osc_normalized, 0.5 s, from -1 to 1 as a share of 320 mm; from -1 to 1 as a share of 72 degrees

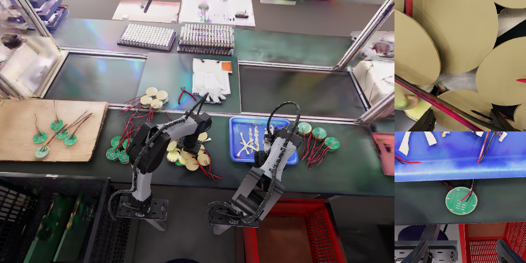R 184 -313 112, -1 0 -100, -1 -100 0, 75. L 260 27 33, -7 15 -99, -27 -95 -12, 60. Camera -160 -32 964, 50 2 -87, 7 -100 2

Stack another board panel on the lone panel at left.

[0.053, 0.187, 0.006, 0.005, 0.001, -0.030, -0.63, 0.035, 0.365, 0.100, -0.047, -0.009, -0.185, 0.05]
